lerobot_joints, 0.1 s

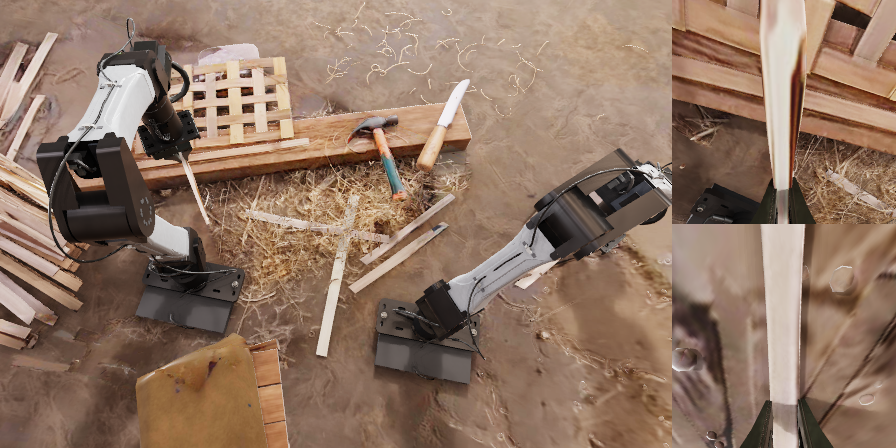R joints -51 120 81 -52 0 -10, 243 -532 13, 0 0 -100, -65 -76 0, 18. L joints 17 78 60 -70 0 -19, 214 308 124, 3 1 -100, 59 -80 1, 9. Camera -203 -81 872, 41 7 -91, 20 -98 2
{"right_j1.pos": -50.6, "right_j2.pos": 119.5, "right_j3.pos": 81.3, "right_j4.pos": -51.8, "right_j5.pos": 0.0, "right_j6.pos": -9.5, "right_grip.pos": 20, "left_j1.pos": 17.3, "left_j2.pos": 77.9, "left_j3.pos": 59.6, "left_j4.pos": -69.9, "left_j5.pos": -0.3, "left_j6.pos": -19.0, "left_grip.pos": 10}

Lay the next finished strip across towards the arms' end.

{"right_j1.pos": -50.4, "right_j2.pos": 118.8, "right_j3.pos": 81.5, "right_j4.pos": -53.6, "right_j5.pos": -0.2, "right_j6.pos": -9.3, "right_grip.pos": 0, "left_j1.pos": 6.7, "left_j2.pos": 77.9, "left_j3.pos": 59.1, "left_j4.pos": -70.9, "left_j5.pos": -0.3, "left_j6.pos": -26.5, "left_grip.pos": 0}
